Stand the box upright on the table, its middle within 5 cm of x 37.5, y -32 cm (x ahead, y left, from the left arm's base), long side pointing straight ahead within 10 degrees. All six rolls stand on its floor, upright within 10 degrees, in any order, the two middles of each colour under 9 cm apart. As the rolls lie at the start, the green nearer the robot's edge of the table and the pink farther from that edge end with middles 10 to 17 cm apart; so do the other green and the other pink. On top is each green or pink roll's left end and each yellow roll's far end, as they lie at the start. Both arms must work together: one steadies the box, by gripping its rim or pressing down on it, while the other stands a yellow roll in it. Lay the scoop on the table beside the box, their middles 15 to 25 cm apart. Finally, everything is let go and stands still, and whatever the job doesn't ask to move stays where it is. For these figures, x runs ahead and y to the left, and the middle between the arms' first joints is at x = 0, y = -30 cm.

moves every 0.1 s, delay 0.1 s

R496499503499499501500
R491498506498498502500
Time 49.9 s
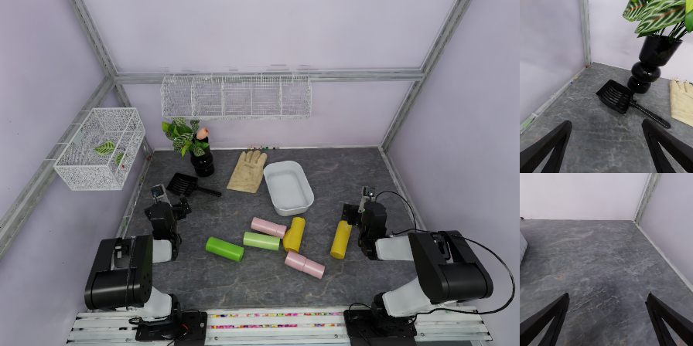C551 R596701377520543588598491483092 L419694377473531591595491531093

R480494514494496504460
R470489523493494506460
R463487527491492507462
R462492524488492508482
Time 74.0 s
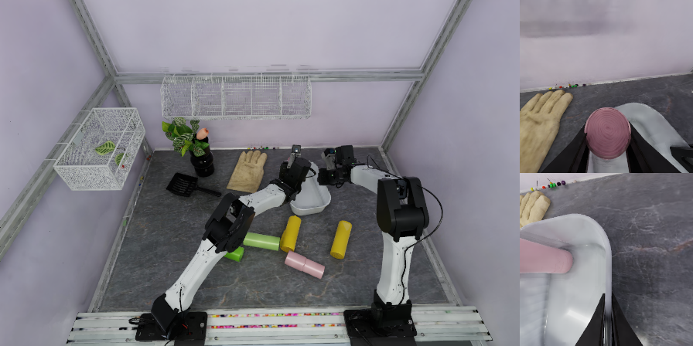C551 R564711413467580550594526519005 L537694423512534593599501487039

L500503499
L500502500
L500502500
L500502500
L500502499
L501502499499501500531
L500502499499501500531
L500502499499501500526
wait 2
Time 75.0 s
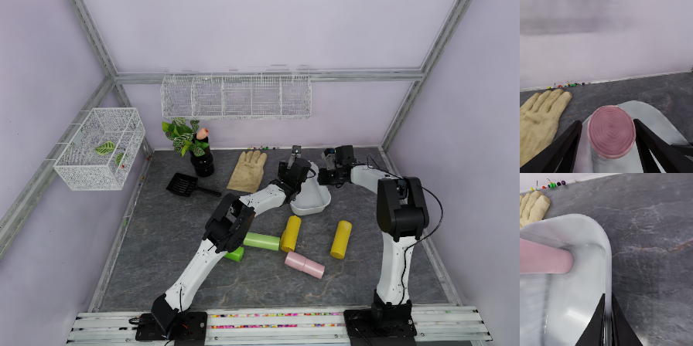C551 R564711413467580550594526519005 L537695423512535593599501486067

L500498500
L499494499
L499490498
L499484493498500500500
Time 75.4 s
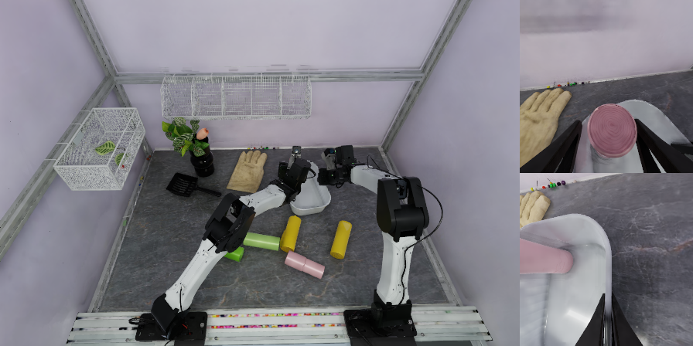C551 R564711413467580550594526519005 L537696423512536592599501486067

L498477489496501500500
L496469481492502499500
L495459474489503498500
L495455467485504497500
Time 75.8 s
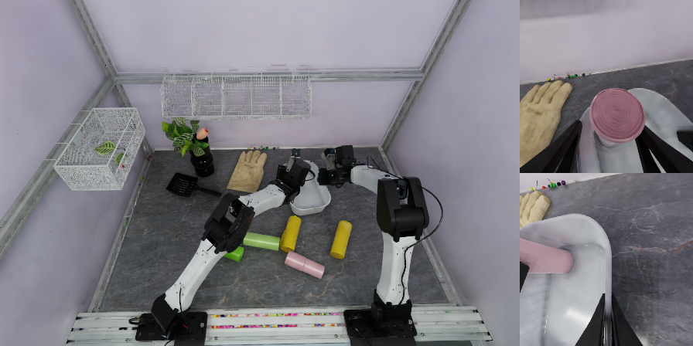C551 R564711413467580550594526519005 L535699420511545589599505485067

L495459463481505497500
L494470459477506498500
L493479457474506499500
L493483455474506499505
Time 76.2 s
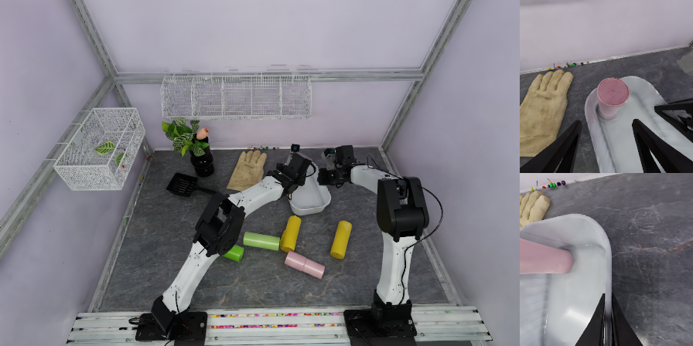C551 R564711413467580550594526519005 L534693410515562577598501480067

L493483453474506499505
L494484452474506498500
L497485452475506498500
L499490451475505498500
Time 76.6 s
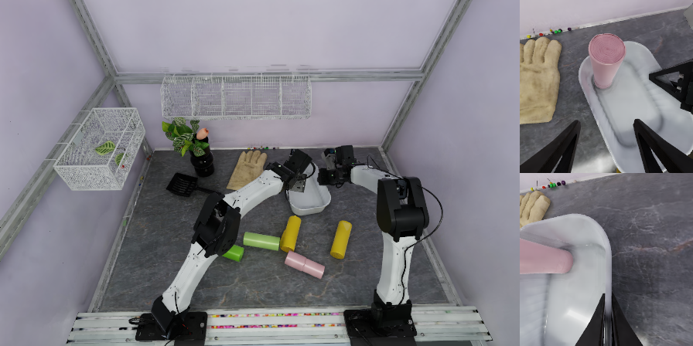C551 R564711413467580550594526519005 L533696397518581556597496474070

L500496450474505498500
L501503449474505499500
L502510449473506500500
L501510462480504501500
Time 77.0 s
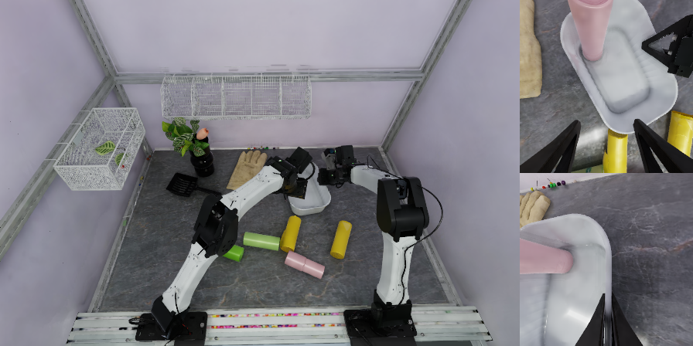C551 R564711413467580550594526519005 L533696384522592533595488471070

L501512465481504501500
L501511467482503501500
L502508470483503501500
L502504476487502500500
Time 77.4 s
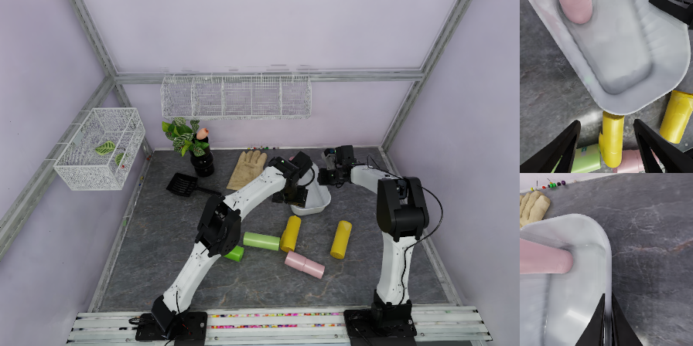C551 R564711413467580550594526519005 L533701375522597515594484470070

L501503478489502500500
L500502480490502501500
L500502482491502501500
L501503484492502501500
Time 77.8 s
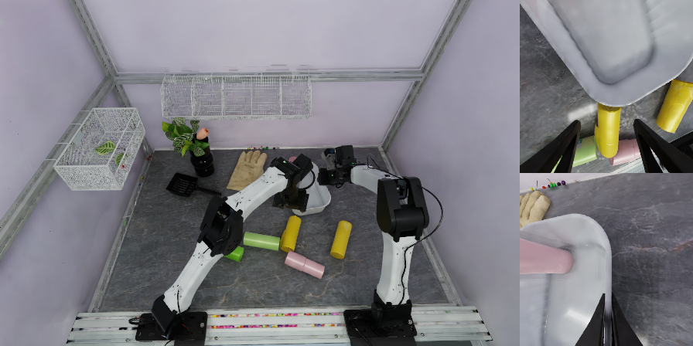C551 R564711413467580550594526519005 L534703370522597505593480470070

L501502484492502501500
L501499488494501500500
L501498489495501500500
L501498488495501500500
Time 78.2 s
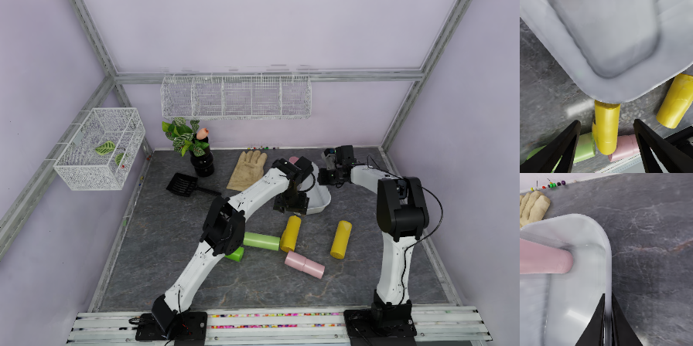C551 R564711413467580550594526519005 L534705367522598498593479470070

L500499489495501501500
L500499490496501501500
L500498493497501501500
L500496494
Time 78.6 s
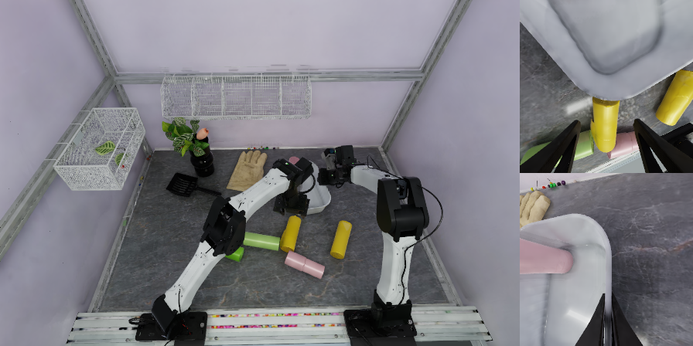C551 R564711413467580550594526519005 L534706365522598495593478471071

L500496495
L500496496
L501496497
L501498498
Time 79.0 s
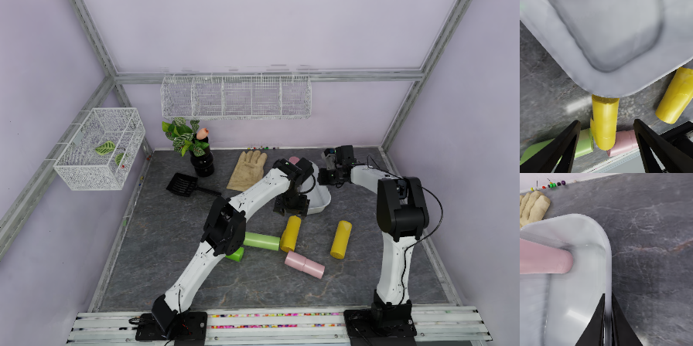C551 R564711413467580550594526519005 L534705364521598494593478470071

hold
L499501499
hold
hold
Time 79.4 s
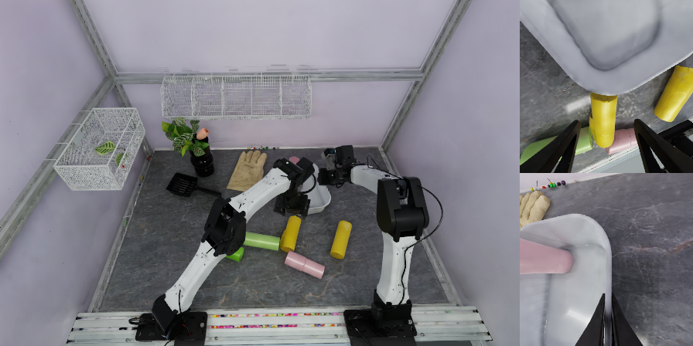C551 R564711413467580550594526519005 L534705364521598494593478470071

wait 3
L504504503501500498500
L508508506503500496500
L509520505503500496500
L509530502502500496500
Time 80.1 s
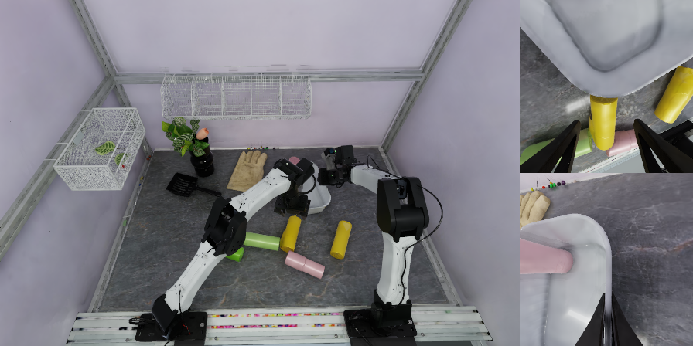C551 R564711413467580550594526519005 L535707364521597493593478470071

L508529500502500497500
L509523499502500497500
L508511501503500497500
L504507500502500498500
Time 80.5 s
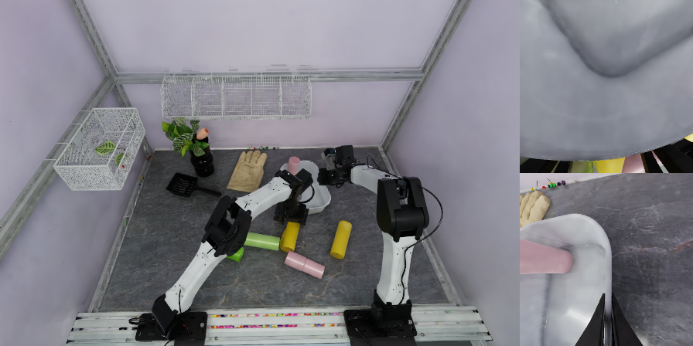C551 R564711413467580550594526519005 L535719362520598491593478470071

L502503500
L500501500
hold
hold
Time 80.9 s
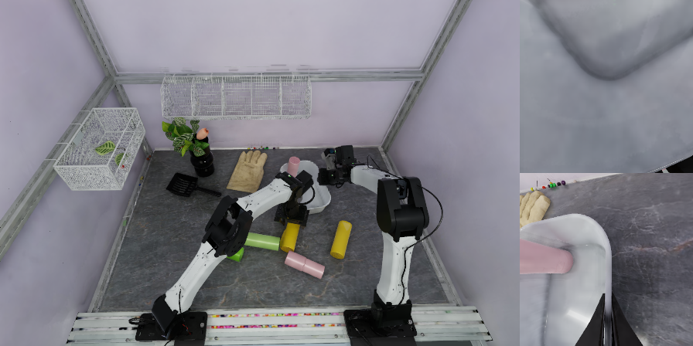C551 R564711413467580550594526519005 L535720362521597492593478469071

L500501500501499499460
L500501500500499499460
L501499500500499499460
L500498500500499499460
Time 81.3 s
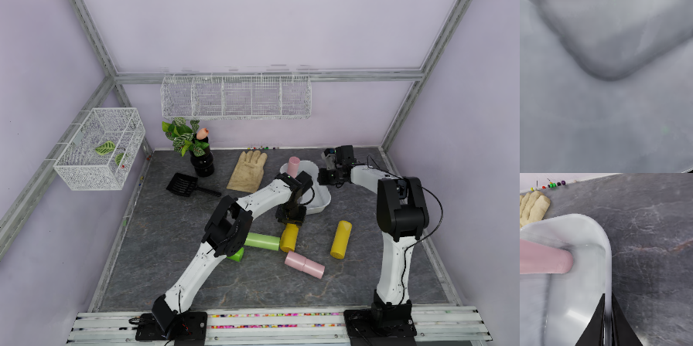C551 R564711413467580550594526519005 L535720362521597492592477469042

L500498500500499499460
L500498500500499499460
L502494499
L503490497
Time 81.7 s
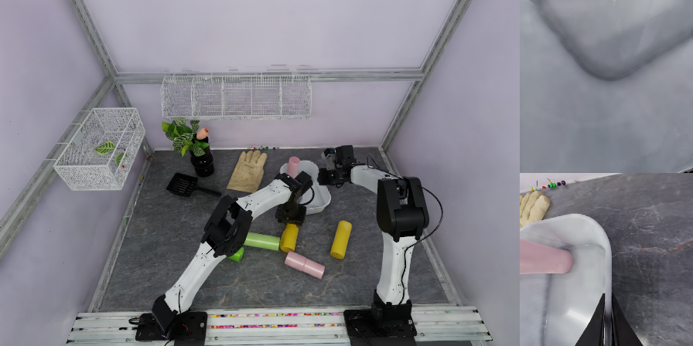C551 R564711413467580550594526519005 L535720362522597492592477470042

L506479494
L510468491
L513458489
L513453488
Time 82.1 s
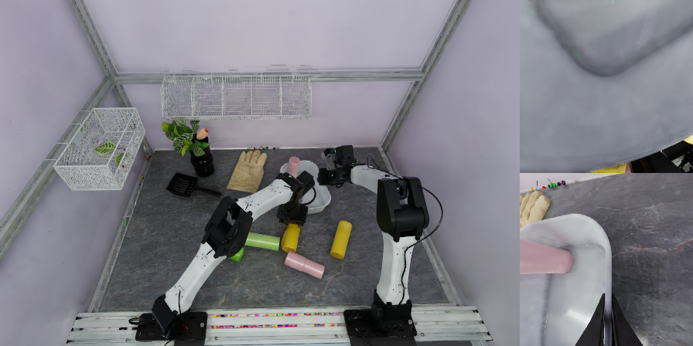C551 R564711413467580550594526519005 L537717360522597492593477470042

L507462489
L501472490
L496485493498499503490
L495492495498500503490
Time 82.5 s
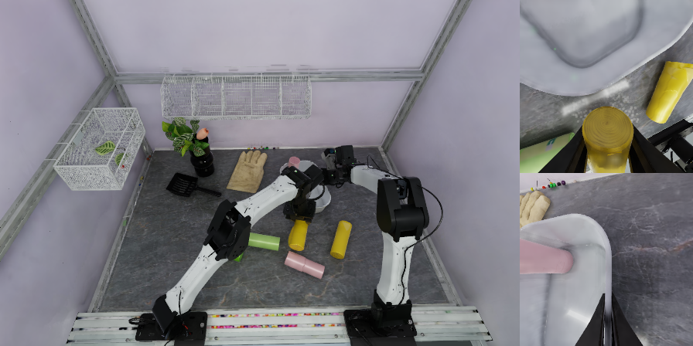C551 R564711413467580550594526519005 L542706358524597494592475469042

L496495497
L498496498
L499497499
L500497500
